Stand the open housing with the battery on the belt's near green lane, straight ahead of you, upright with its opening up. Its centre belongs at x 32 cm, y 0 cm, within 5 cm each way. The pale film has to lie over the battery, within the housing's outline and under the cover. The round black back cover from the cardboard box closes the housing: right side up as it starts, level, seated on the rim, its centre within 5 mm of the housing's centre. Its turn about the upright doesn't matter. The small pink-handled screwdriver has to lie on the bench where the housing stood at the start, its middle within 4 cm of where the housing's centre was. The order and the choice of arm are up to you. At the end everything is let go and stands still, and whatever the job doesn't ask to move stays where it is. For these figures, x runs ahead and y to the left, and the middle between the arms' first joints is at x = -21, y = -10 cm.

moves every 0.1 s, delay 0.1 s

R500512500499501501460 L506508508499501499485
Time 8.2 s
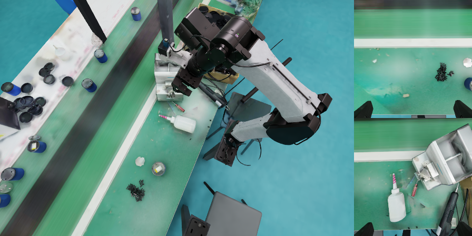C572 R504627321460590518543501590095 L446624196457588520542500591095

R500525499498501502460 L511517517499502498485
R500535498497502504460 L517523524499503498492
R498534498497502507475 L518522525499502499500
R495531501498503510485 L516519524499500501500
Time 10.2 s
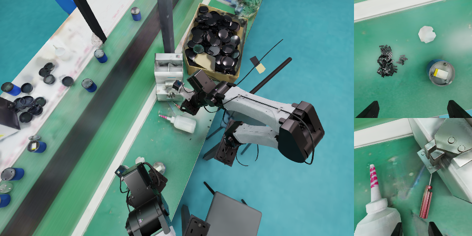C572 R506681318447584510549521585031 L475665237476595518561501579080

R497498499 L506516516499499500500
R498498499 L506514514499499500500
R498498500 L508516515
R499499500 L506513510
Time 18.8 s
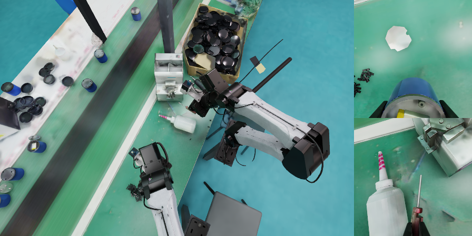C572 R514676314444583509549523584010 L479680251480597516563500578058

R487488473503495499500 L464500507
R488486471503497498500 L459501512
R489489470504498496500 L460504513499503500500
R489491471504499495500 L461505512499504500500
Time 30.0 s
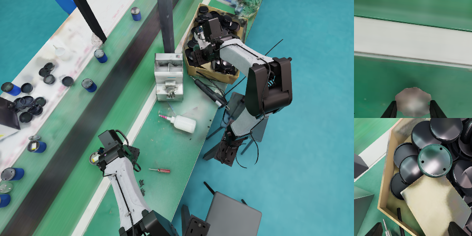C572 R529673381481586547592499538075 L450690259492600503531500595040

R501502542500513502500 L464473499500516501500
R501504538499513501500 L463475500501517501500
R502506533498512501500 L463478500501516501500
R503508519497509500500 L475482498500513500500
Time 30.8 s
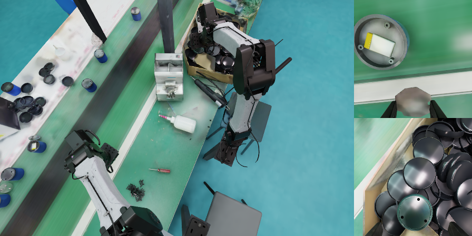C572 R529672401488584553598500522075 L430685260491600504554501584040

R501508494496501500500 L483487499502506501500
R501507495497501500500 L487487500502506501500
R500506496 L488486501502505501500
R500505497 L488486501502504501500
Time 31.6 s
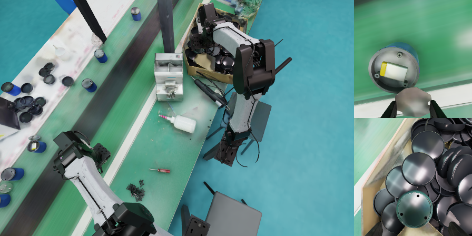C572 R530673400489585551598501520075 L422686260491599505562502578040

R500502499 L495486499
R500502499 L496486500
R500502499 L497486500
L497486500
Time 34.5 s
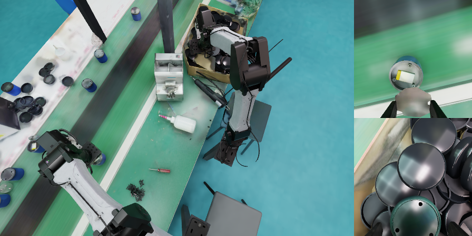C572 R529683401490587549598500520075 L416677262486598512563500577040

R500503505502500500495 L496529495495500494500
R500503503501500500495 L495527495495500494500
R500503503501500500495 L497528495496500494500
R501503502501500500495 L497530495496500495500
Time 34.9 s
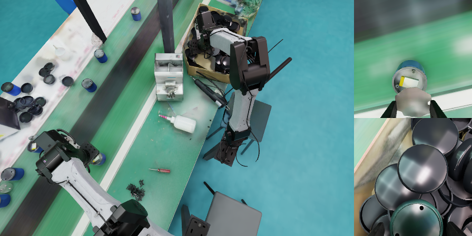C572 R529683402489586550598501520070 L413678262486598511563500577040

R501503502500500500495 L500532494495500494500
R502503501500500499495 L501533495495500494500
R502503501500500499495 L501534496496500494500
R502503500500500499495 L501533496496500495500
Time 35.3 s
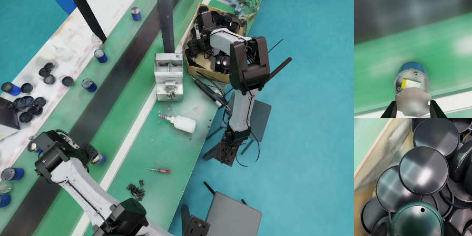C572 R529684403488586550598501521064 L413679262487599511563500577040

R502503500500500499495 L501531496496500495500
R502503499499500499495 L501529496496500495500
R502503499499500499495 L500526497497499496500
R503503498499500499495 L500526497497499496500
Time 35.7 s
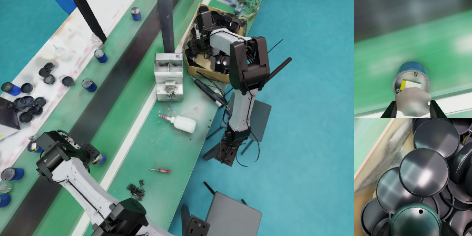C572 R529683403488585551598501521058 L413681261488599510564500577040

R503503498499500499495 L500526496497499496500
R502503498499500499495 L501524496497499496500
R503496498499500499508 L501520497497500496500
R503488498 L501510499
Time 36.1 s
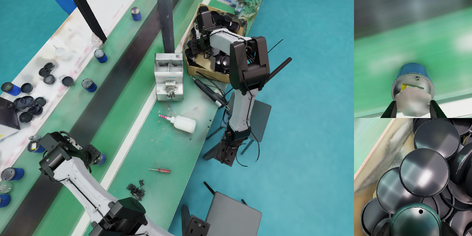C572 R528683403488585551598501521057 L413686261490599508563500577040

R502480496
R501474495 L500494501
R500469494 L499494501
R498468496 L499494501
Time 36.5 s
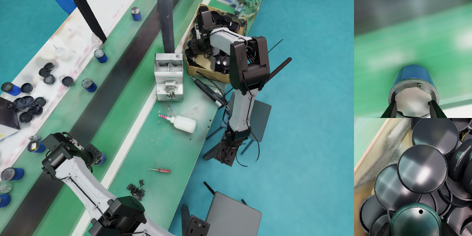C572 R529683402490587549598500521057 L413688260492599507563500577040

R496465498 L499496501
R495462499504500502500
R493459499505500502500
R493457501506500503500
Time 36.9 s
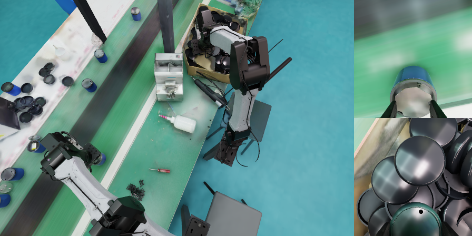C572 R530683400492589545598499520057 L412687261491599508563500577040

R492455502507500503500
R491454503507500504500
R491456503508500504500
R490459504508500504500
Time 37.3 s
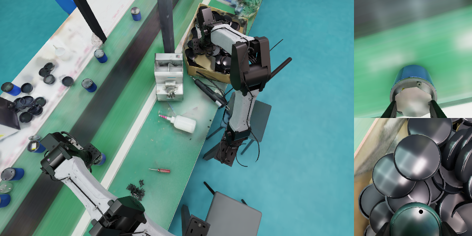C572 R531681399493589544598498520057 L413687261491599507564500577040

R491462504507500504500
R490464504507500504500
R490465505507500504500
R490465505508500504500
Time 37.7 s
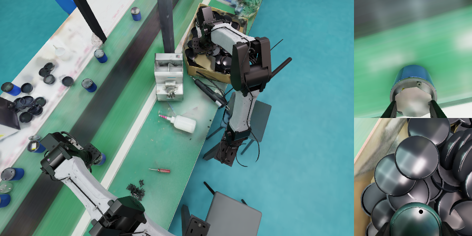C572 R531679399493589544598498520057 L413687261491599507564500577040

R491468505507500504500
R495478504505500503500
R498491502
R500503499
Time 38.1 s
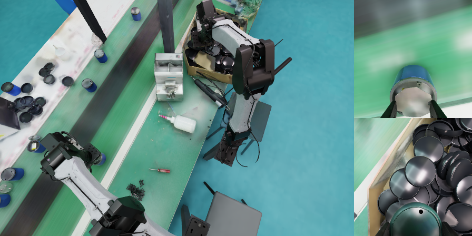C572 R529670401490585551598499520057 L413687261491599507564500577040

R500507498
R500506499
R500506499
R500506499
R500506499
R500506499
R501506499
R500505499
R501505499
R498498490499497500500 L500499500500499500516
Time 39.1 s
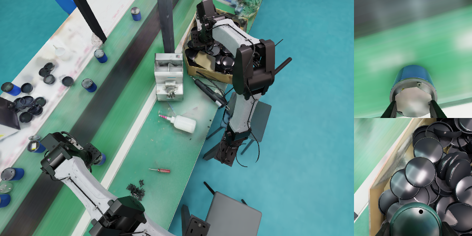C572 R529669400490585551598500520057 L413687261491599507564500577040

R497490481499495500500 L500499500500500500516
R494479472499492500500 L500500500500500500510
R492463467502489500500
R489453465504487501500 L502493498501499502500
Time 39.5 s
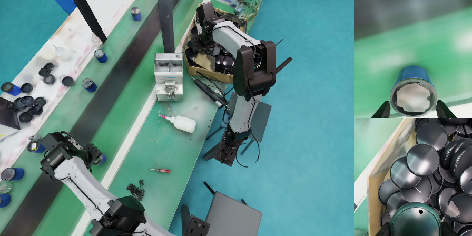C572 R529670395489587547597500523057 L412687261491599508564500577055

R489455463503486501500 L503484498503499504500
R488464461501487500500 L504474493505500506500
R487471458499487499500 L502460491507500508500
R485476456499487499500 L498456483510501512539
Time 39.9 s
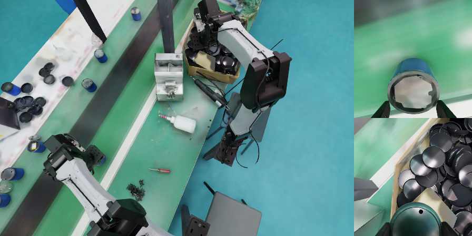C572 R525657386482585549594500533057 L416688258493600506564500577055

R483477455499487499500 L494456477513503515539
R481480455500486499500 L494462469513505515520
R479482456500485500500 L491465470514506516500
R477488457500486500500 L490469473514507516500
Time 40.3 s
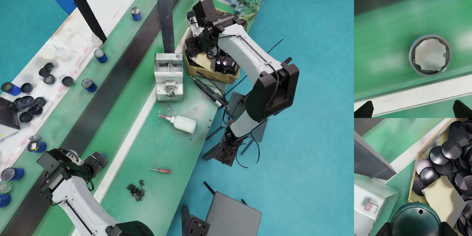C572 R519651373477586546589500545057 L418681247487598512564499577094

R476490459500486500500 L493471473513507516500
R475493460501487500500 L495471473513508515500
R475493461501488500500 L496470472513508516500
R475494461501489500500 L496470472513508516500
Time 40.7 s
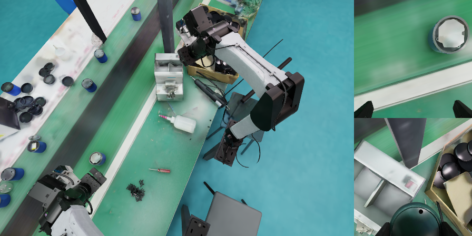C572 R510650361471586541582501557057 L418677234480595522567497575094

R475493463502490500500 L497471471512509515500
R476494464502491501500 L497471472512509515500
R477494465502492501500 L499472471511509515500
R478495467502493501500 L501474472511509515500
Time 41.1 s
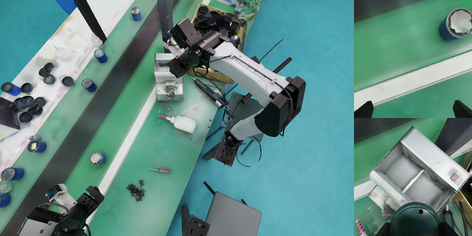C572 R499650348465586536572501569057 L418673222473591532569496572094

R478495468502494501500 L502474475510510514500
R477497469502495500500 L500478487508509512500
R477498470503496501500 L500482499506507510500
R476500471503494501500 L501486507504506508500
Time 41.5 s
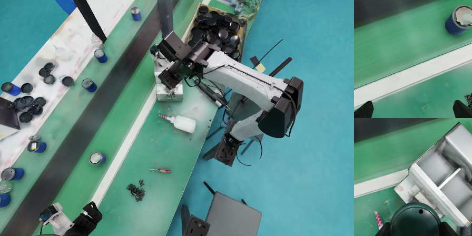C572 R490650336461587531565502576057 L418669211468586539572496569094

R475503473503493501500 L502488508503505506500
R473504476503492502500 L501487507503504506500
R470507477503492502500 L501487506503503506500
R469510477503492501500 L501488505503502505500
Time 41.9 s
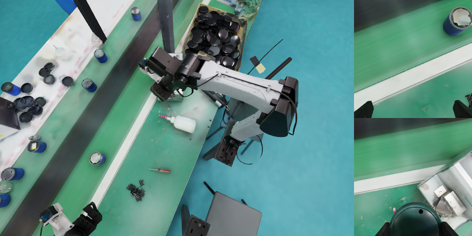C572 R482652325458587527556501583057 L418668212467585541574496567094

R468510477503492501500 L501492504502501504500
R467509477503492502500 L500497503
R467508478503493503500 L500501502
R466507478503493504500
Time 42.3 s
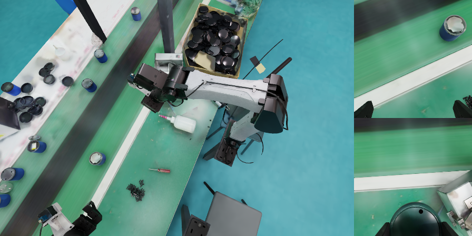C572 R472658315457588521545501589057 L418665213464582544575498566094

R465505478503492504500
R463504477503492504500
R462502477503492505500
R459499477503492506500
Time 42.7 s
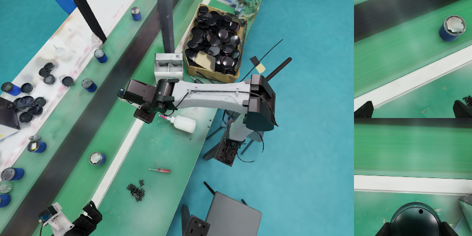C572 R464664305457589516535501593057 L418665213464582544575499566094

R459497477503492507500
R459498477503492507500
R459498476502491506500
R459499475502491506500
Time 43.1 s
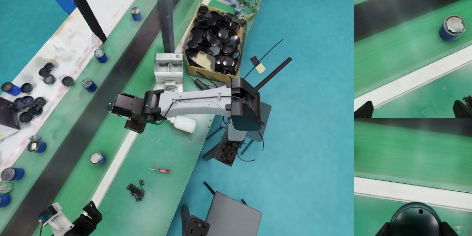C572 R454669296455588512526501597057 L418665213464582544575499566094

R458499474502490506500
R459500472502489506500
R460501471502488505500
R460501471501488505500
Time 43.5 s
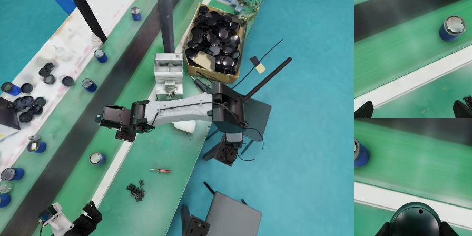C572 R444673287453588508517500599057 L418665213464582544575499566094

R460501470501488505500
R460501469501488505500
R461502469501488505500
R472498478500491505500
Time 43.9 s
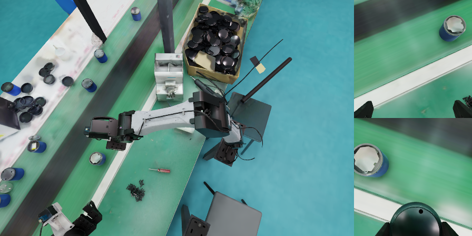C572 R433677278452588503507500600057 L418665213464582544575498566094

R475498480500491504500
R476497482500492504500
R473497480500491504500
R482499482501493502500
